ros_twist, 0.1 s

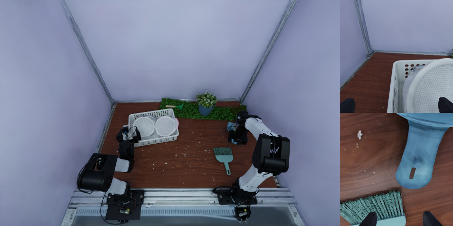R 293 -357 65, 0 0 -100, -28 -96 0, 54. L 351 322 141, 98 21 -6, 21 -98 -5, 93. Camera -140 35 881, 65 2 -76, 0 -100 -3

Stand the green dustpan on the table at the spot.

right_twist: {linear: {x: 0.064, y: -0.036, z: 0.001}, angular: {x: 0.01, y: 0.01, z: -0.15}}
right_gripper: {position: 0.055}
left_twist: {linear: {x: 0.000, y: 0.000, z: 0.000}, angular: {x: 0.00, y: 0.00, z: 0.00}}
left_gripper: {position: 0.093}
